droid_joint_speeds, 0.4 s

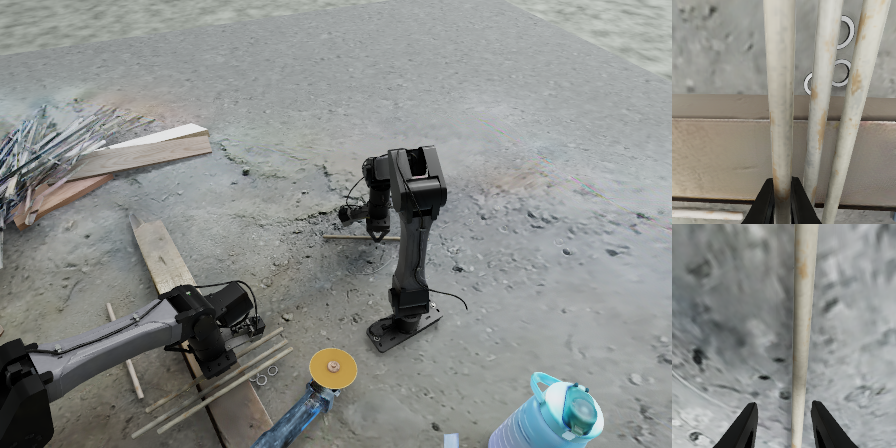R joints -21 104 63 -51 2 -77, 277 -504 37, -6 1 -100, 83 -56 -5, 41. L joints -74 116 94 -68 0 11, 107 34 90, 1 2 -100, -100 -8 -1, 13. Camera -294 -22 902, 58 -34 -74, -51 -86 0

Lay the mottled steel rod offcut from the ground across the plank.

[0.00, 0.07, -0.07, 0.14, 0.00, -0.01, 0.57, 0.00, 0.00, -0.04, 0.04, 0.00, 0.00, 1.00]
